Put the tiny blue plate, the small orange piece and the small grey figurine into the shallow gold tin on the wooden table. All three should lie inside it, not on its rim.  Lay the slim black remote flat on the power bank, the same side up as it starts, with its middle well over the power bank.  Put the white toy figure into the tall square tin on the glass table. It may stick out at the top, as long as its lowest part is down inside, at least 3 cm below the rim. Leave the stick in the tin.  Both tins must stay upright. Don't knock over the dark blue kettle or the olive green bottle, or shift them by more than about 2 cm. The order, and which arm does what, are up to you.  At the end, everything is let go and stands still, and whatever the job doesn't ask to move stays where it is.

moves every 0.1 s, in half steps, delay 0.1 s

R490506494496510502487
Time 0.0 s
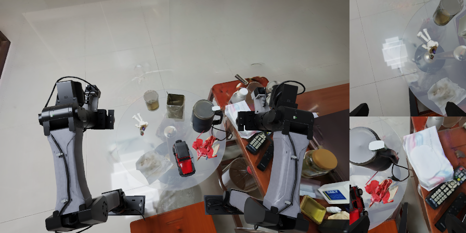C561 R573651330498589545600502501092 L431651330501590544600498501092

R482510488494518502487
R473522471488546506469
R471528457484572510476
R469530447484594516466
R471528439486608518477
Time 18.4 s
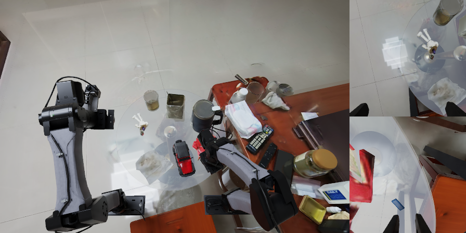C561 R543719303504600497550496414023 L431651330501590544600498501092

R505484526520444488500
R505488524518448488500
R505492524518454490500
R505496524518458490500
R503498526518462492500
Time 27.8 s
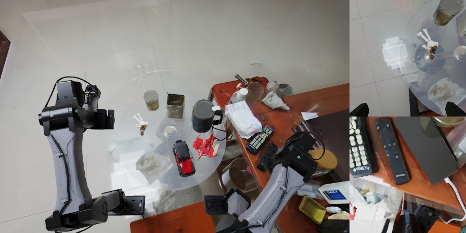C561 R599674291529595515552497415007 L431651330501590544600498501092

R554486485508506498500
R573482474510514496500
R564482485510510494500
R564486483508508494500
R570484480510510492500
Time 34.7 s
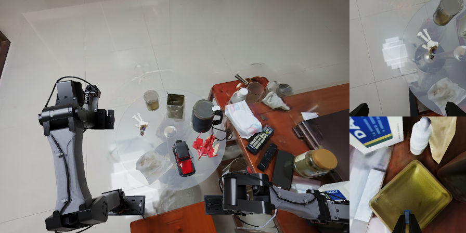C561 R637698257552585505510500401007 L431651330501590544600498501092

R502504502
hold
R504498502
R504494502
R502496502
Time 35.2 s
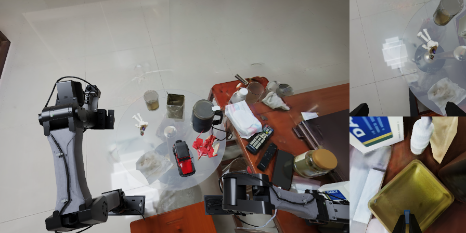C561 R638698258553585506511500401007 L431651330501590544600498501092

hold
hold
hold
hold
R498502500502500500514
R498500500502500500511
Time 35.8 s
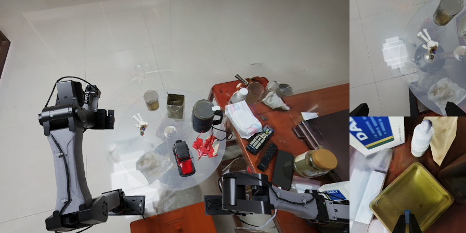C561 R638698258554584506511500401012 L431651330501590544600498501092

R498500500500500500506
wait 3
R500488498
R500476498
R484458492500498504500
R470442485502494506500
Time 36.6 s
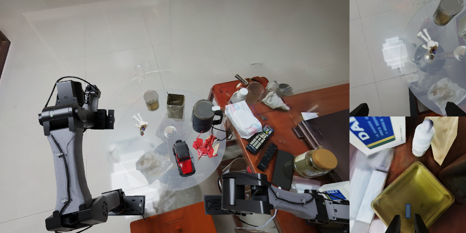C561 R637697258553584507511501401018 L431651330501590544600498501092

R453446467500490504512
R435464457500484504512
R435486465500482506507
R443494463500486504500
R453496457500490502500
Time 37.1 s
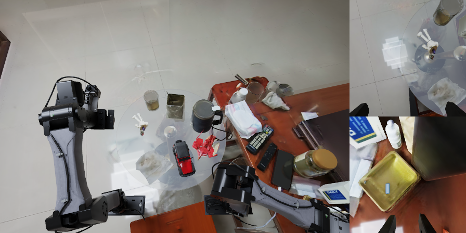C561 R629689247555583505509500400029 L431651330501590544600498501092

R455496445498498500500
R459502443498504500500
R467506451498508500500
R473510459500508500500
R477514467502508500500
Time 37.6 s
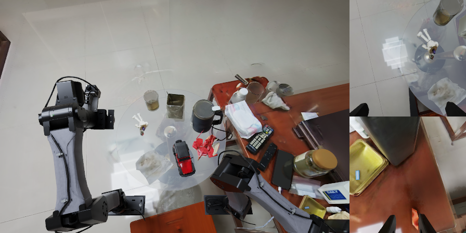C561 R622689232557582497498498400029 L431651330501590544600498501092

R485512476502506500500
R490516492
R494520504504496502500
R496522510504494504500
R496518510504494504500
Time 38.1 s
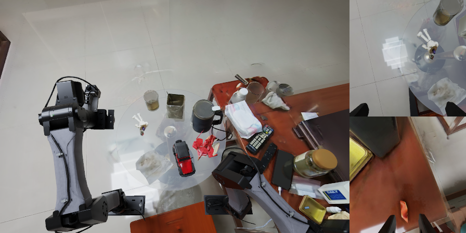C561 R619692229556583495493499400029 L431651330501590544600498501092

R496518510504494504500
R496522510504494504500
R496522510504494504500
R498518508504494502500
R500510506
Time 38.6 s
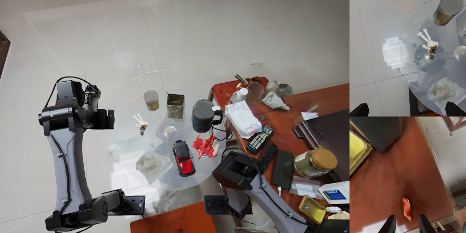C561 R618694230554584497493501400029 L431651330501590544600498501092

R502506504
R502506504
R502506504
R500506504
R500506506
R500506504
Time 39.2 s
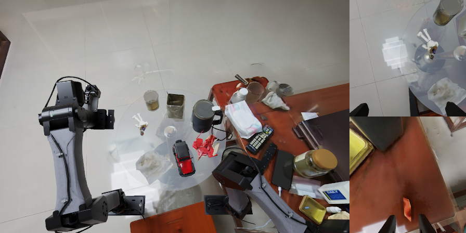C561 R618694230555583498494501400029 L431651330501590544600498501092

R500506504
R500504502
R498502502
hold
hold
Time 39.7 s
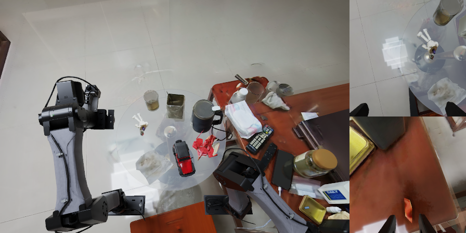C561 R618695231555584499496502400029 L431651330501590544600498501092

R500506500
R502512498
R502514498
R504514494
R508512492498498498500
R508510492
R508510492
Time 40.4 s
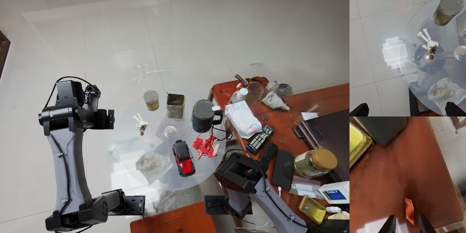C561 R618699231553585501496503400029 L431651330501590544600498501092

R506510492
R506508492
R506510492
R506510492
R504508494
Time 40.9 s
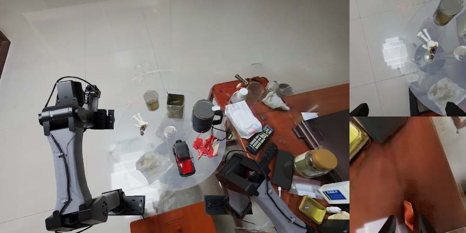C561 R618701231554584501497503400029 L431651330501590544600498501092

R504510494
R504510494
R504508494
R504510492
R502516494
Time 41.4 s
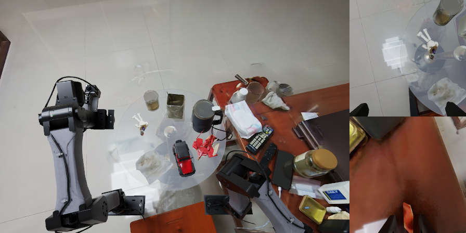C561 R619703230555584500497502400029 L431651330501590544600498501092

R500516496
R500500500500500500500
R500500500500500500500
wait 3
R500498500
R500498500500500500495
R500498500500500500495
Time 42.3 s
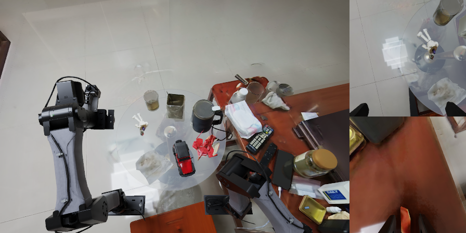C561 R619703230556583500497501400028 L431651330501590544600498501092

R498500500500500500495
R498500500500500500495
R500500500500500500495
R500500500500500500495
R500500500500500500495
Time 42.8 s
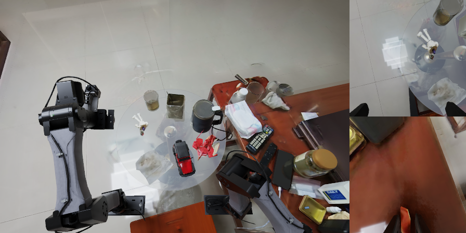C561 R619703230556583500498501400019 L431651330501590544600498501092

R498500500500500500495
R500500500500500500495
R500500500500500500495
R500500500500500500495
R500500500500500500495
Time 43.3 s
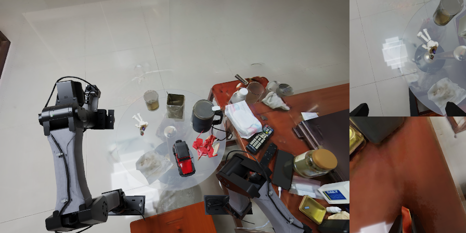C561 R619703230557583500498501400012 L431651330501590544600498501092

R500500500500500500495
R500500500500500500495
R500500500500500500495
R500500500500500500508
R500488500
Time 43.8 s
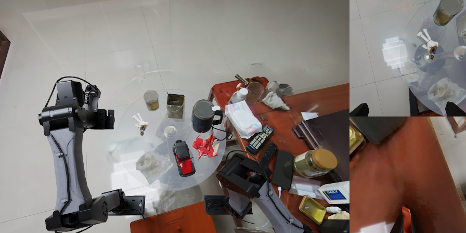C561 R619703230557582500498501400010 L431651330501590544600498501092

R500476500
R500448500
R500420500
R504428496
R500454502
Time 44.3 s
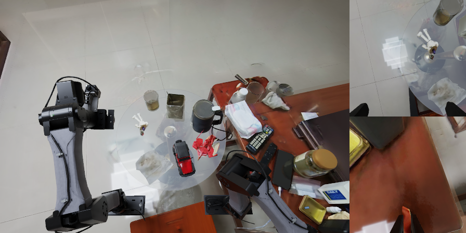C561 R620695229557582499498501400010 L431651330501590544600498501092

R494482508
R496486506
R500484502
R502482500
R502482498
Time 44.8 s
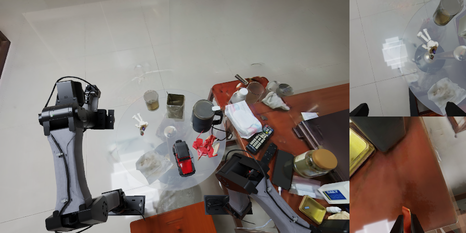C561 R619695230555583501498503400010 L431651330501590544600498501092

R504484496
R502490498
hold
hold
hold
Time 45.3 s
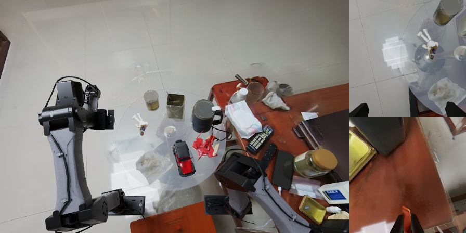C561 R619693230556583500498501400010 L431651330501590544600498501092

R516488516500498498500
R529476535500494494500
R549472547498498490500
R561474545498506486500
R571478538496514484500
R558484513496518484500
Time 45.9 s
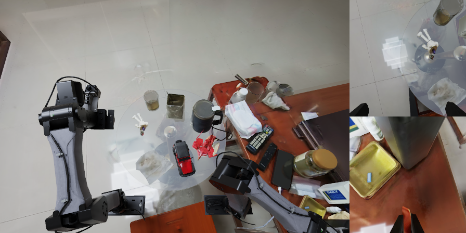C561 R628689241560580505506502400010 L431651330501590544600498501092

R560488515496516482500
R561492523496512482500
R571496540496506480500
R559502529496506482500
R545522523498506490500
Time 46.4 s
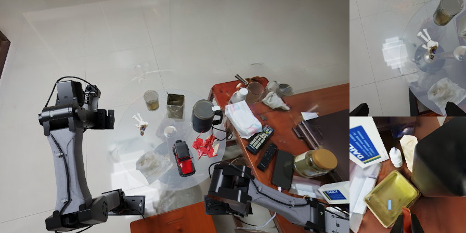C561 R638685251568573505508500400010 L431651330501590544600498501092

R534538523498502498500
R527546529500498502500
R521544524500498502500
R518536514
R516536502
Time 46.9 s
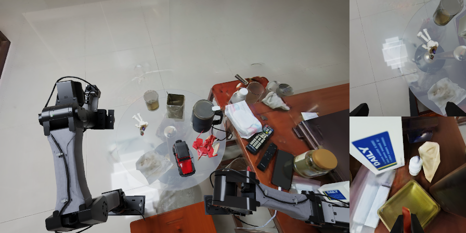C561 R641689258567574510513502401010 L431651330501590544600498501092

R514538494496506498500
R512534490496506498500
R508532490498506500500
R506530492498506500500
R504536492498506502500
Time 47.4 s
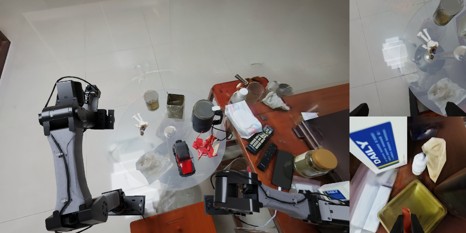C561 R641692258567573509513501401010 L431651330501590544600498501092

R500540492498506504500
R502538492498506504500
R504530492498506504500
R506526492498506502500
R506524492498506502500
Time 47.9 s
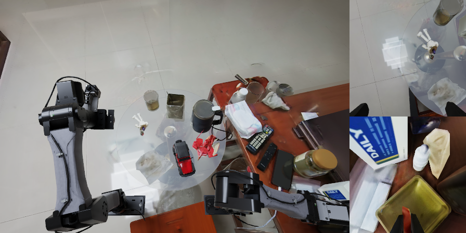C561 R641695259566575510513502401010 L431651330501590544600498501092

R506522492498506500500
R506522492496506500500
R506522490496506500500
R504516492
R504508494
R504500496
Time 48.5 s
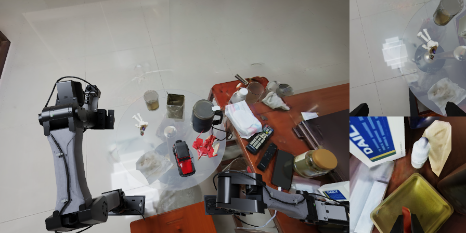C561 R641697258565575508511501401010 L431651330501590544600498501092

hold
hold
hold
R498504502
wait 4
R500500500502500500514
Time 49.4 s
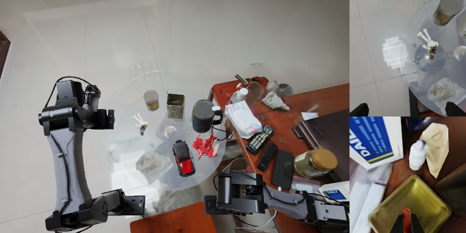C561 R641697258566575507510500401010 L431651330501590544600498501092

R500500500502500502511
R498500500500500502506
hold
hold
hold
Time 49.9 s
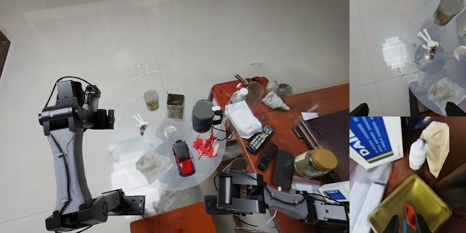C561 R641698258565575507510501401022 L431651330501590544600498501092

R500484500500498500500
R500470500500496502500
R478454516500484512504
R459440533500474520500
R437456555497466524515
R418480570497462528513
R408500576497462530507
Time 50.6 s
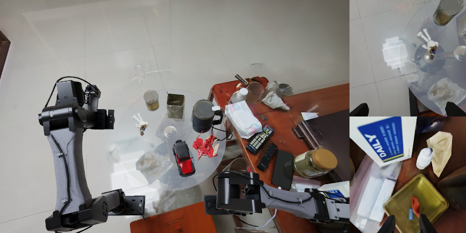C561 R636690263557581512520501402037 L431651330501590544600498501092

R416496574495464526511
R428484574494464518511
R445476561494470510506
R449476557494472508505
R449480559492472508505
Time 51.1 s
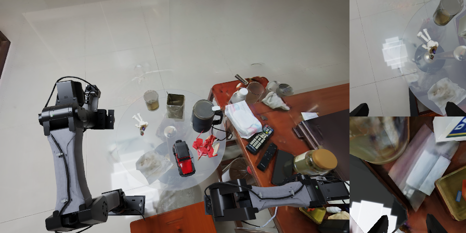C561 R624690278543588522543502410049 L431651330501590544600498501092

R457482551494476506500
R455482553494476506500
R453484555494476506500
R461484543494480506500
R463486547494480506500
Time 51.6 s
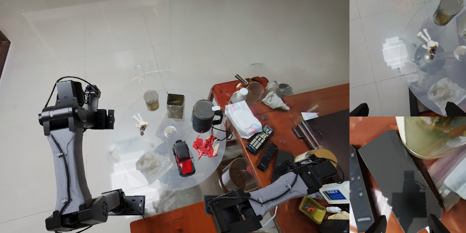C561 R616689292533590528562501422051 L431651330501590544600498501092

R463488551494480506500
R469492543494482506500
R475494543496482502500
R485494540498484500500
R487492546500482498500
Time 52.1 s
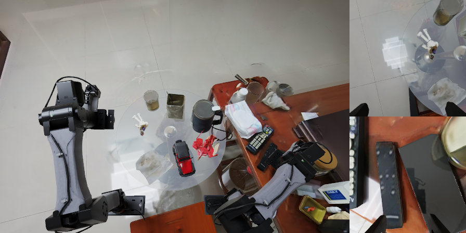C561 R610689301527592530573501431051 L431651330501590544600498501092

R493488544502484496500
R499494526502492496500
R504498512502498496500
R504504502500500498500
R500510498
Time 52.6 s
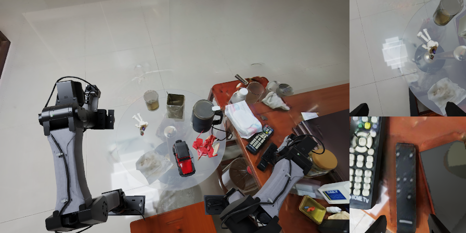C561 R608690306524592531577501437051 L431651330501590544600498501092

R496516496496500502500
R494522494
R492522494496500504500
R492522494
R496514496
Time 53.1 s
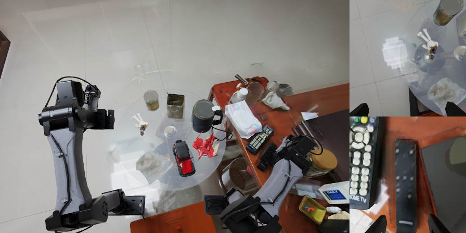C561 R607692305523593530577501437051 L431651330501590544600498501092

R498508498
R500506500
R500506500
R500506498
R498504498
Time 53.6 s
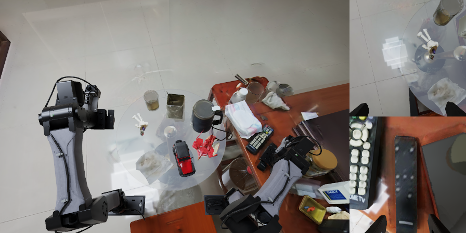C561 R607693305523593530577501437051 L431651330501590544600498501092

hold
hold
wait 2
R502506502
R502510504
R502512504
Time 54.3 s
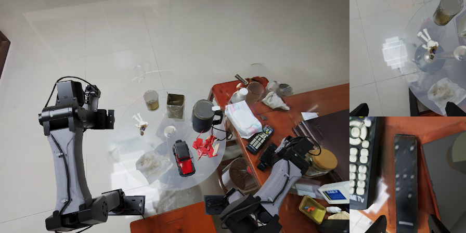C561 R606694305522593529577502437051 L431651330501590544600498501092

R504512506
R504516508
R504514508
R504516506
R504514504
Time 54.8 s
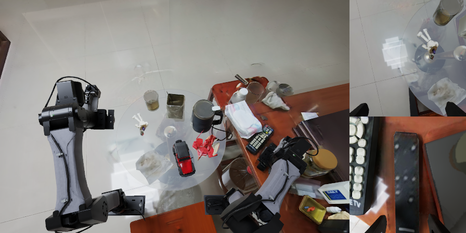C561 R607697306522593529577502437051 L431651330501590544600498501092

R504514504
R502514502
R504516502
R502512502
R502514502
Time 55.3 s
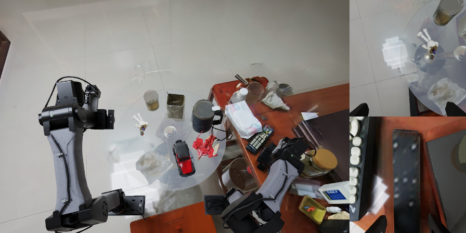C561 R607700306522593529577502437051 L431651330501590544600498501092

R504514504
R502514502
R502514502
R502516502
R502512502
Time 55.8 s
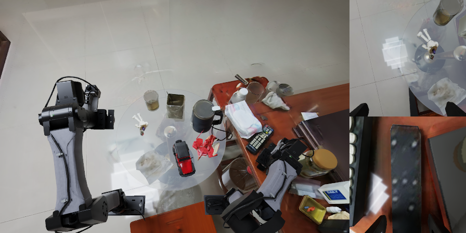C561 R607702306522593530577502437051 L431651330501590544600498501092

R502514502
R504514504
R502514502
R500500500
R500500500500500500500
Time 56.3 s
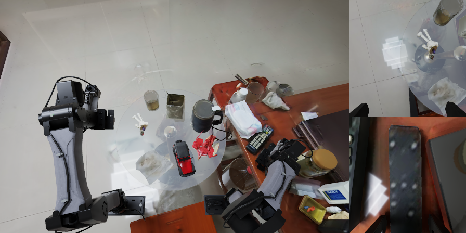C561 R607703306523592530577501437051 L431651330501590544600498501092

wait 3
R500498500
R498498500500500500492
R498498500500500500492
R500498500500500500485
R500498500500500500485
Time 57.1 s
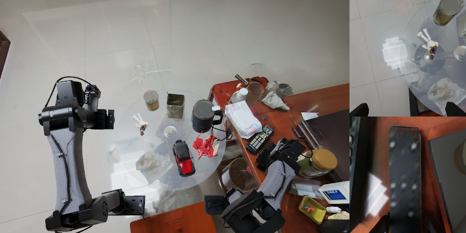C561 R607703306524592531577501437040 L431651330501590544600498501092

R500498500500500500485
R500498500500500500485
R500498500500500500492
R500498500500500500492
R500484500500500500492
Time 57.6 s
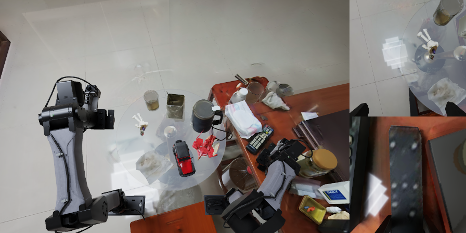C561 R607703306524592531577501437035 L431651330501590544600498501092

R500470500
R500438500
R502410500
R502424502
R496456496
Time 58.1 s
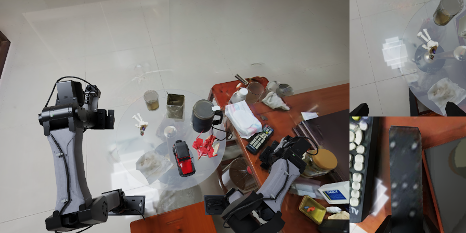C561 R609693308525592532577501437035 L431651330501590544600498501092

R488488490
R490492492
R496488498
R498486500
R500486500
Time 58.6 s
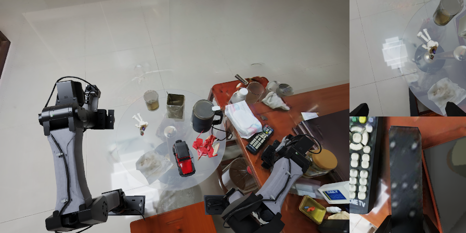C561 R607693306522593529577502437035 L431651330501590544600498501092

R504486502
R504488502
R504494502
hold
hold
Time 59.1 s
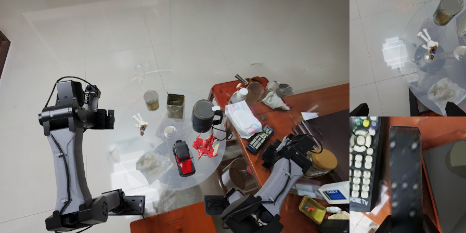C561 R607691307523592530577501437035 L431651330501590544600498501092

hold
R504498484500494500490
R507498470500488500490
R507496456498470500490
R501496454498452500490
R505498460498436500490
R511498468502428498490
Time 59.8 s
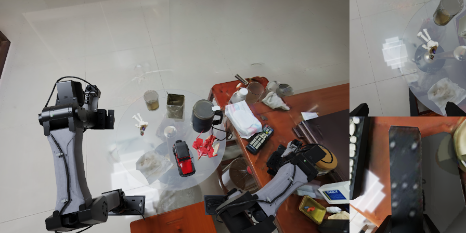C561 R611690297522593530583498444035 L431651330501590544600498501092

R532500479502438496490
R542508489502450498490
R536510499504464500490
R530518501506476504490
R526524501506484506490
